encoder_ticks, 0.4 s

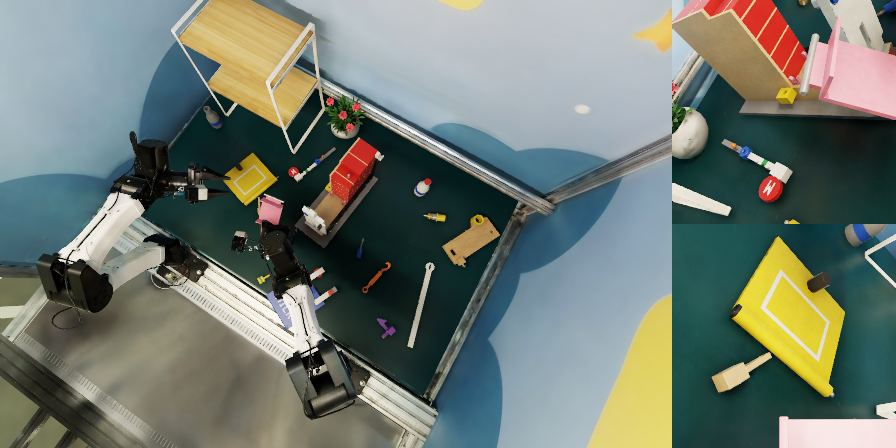R joints 57 94 48 16 -8 -55, 232 92 121, 35 78 -51, 73 11 67, 3. L joints 19 59 36 -26 66 80, 261 232 185, 53 -79 -31, -79 -32 -52, 37. Camera 183 -180 1007, 18 11 -98, 53 -84 1
2700,3115,2591,2228,1956,1420,3,2267,2718,2456,1758,2801,2963,37

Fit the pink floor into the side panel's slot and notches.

2700,3115,2591,2228,1956,1420,0,2219,2776,2447,1810,2882,3069,30
